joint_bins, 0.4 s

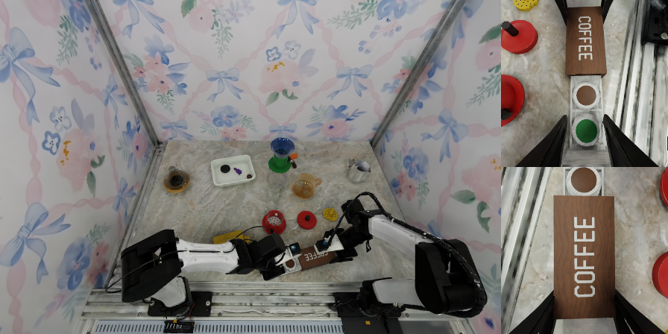R joints 8 79 35 -49 -25 -98, 164 -211 23, -11 42 -90, 97 26 0, 66. L joints -69 85 38 -6 2 6, 118 -27 47, 16 -57 -80, -97 -25 -1, 49. Camera -120 83 879, 63 0 -78, 0 -100 1

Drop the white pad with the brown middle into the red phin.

128 128 128 128 128 128 68 128 129 129 127 128 128 139
